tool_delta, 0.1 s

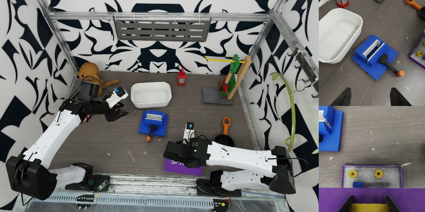R 121 764 307, 7 81 59, 99 1 -12, 36. L -163 690 455, 66 66 36, 49 -1 -87, 50. Camera 925, 0 82 57, 100 0 0

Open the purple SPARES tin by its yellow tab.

R509502501499506499464 L500500500500500500499
